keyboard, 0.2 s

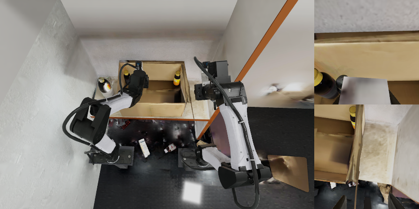R 190 627 393, -7 84 55, 99 0 13, 47. L -99 759 582, 3 44 90, 100 2 -4, 44. Camera 1269, -1 89 46, 100 1 0

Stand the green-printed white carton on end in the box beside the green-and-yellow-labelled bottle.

L> f1 w1 x44
